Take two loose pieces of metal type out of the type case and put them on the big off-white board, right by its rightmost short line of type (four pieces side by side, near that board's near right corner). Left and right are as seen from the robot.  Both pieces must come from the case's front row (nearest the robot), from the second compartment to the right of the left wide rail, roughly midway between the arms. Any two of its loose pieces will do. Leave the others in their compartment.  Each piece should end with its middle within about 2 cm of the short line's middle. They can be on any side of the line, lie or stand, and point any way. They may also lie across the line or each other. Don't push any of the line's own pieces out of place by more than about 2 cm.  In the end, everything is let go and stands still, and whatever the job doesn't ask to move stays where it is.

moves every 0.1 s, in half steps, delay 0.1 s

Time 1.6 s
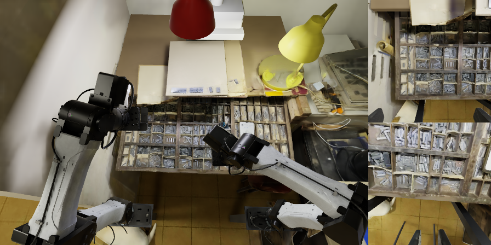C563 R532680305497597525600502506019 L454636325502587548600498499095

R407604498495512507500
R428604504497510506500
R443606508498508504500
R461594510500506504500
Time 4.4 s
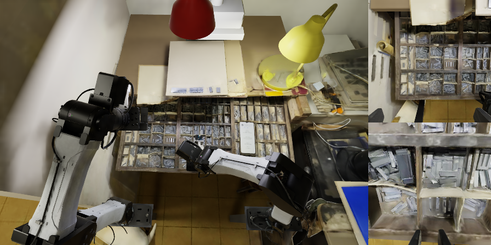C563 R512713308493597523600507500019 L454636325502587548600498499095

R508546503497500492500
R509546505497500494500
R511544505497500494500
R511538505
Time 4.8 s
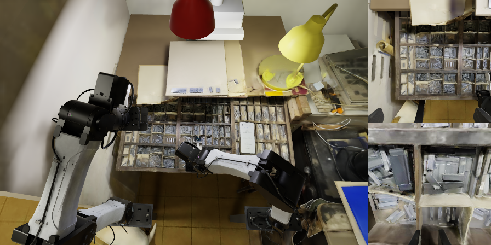C563 R511718309494597523600507500019 L454636325502587548600498499095

R510532503497498494500
R511534505497498494500
R511536505
R511536505
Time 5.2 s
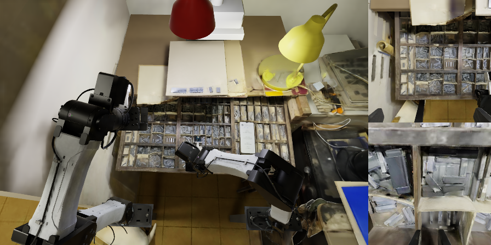C563 R511719309494597523600507501019 L454636325502587548600498499095

R511534505
R511536505
R511534505
R511536505
R511536505
R511536505
R511534505
R511534505
R511534505
R511534505
R511536505
R511536505
R511536505
R511534505
R511536505
R511534505
R510534503
R511534505
R511534505
R511536505
R511536505
R511534505
R511534505
R511534505
R511534505
R511536505
R511536505
R511534505
R511534505
R511536505
R511536505
R511534505
R511534505
R511536505
R511536505
R511536505
R511536505
R512522501
R512510499
R512502499
R514494497
R514490497
R512486497
R512488497
R512488497
R510486499
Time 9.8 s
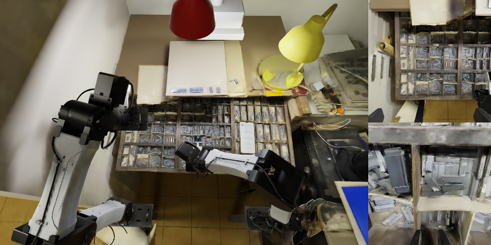C563 R511719309494597522600506501019 L454636325502587548600498499095

R508486499
R506486499
R506486499
R506486501
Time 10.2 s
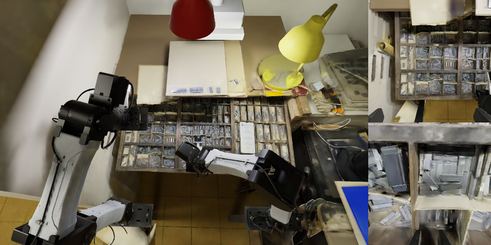C563 R512719308495597522600505501019 L454636325502587548600498499095

R504486502
R502486502
R502488504
R500488504
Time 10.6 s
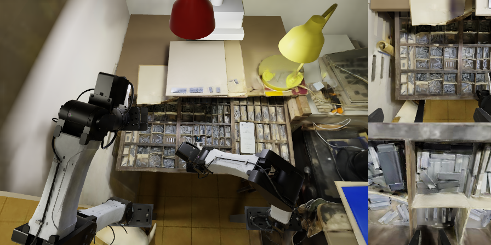C563 R512719308496598521600504501019 L454636325502587548600498499095

R500488504
R500490504
R500492504
R500492504
R500492504
R500492504
R500492504
R500492504
R500492504
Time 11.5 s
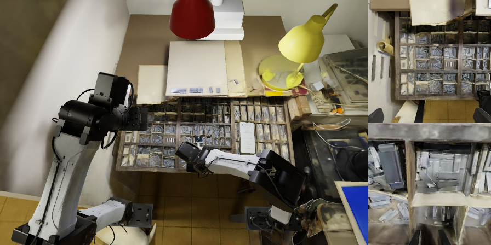C563 R513718308495598521600504501019 L454636325502587548600498499095

R498494504
R500496504
hold
hold
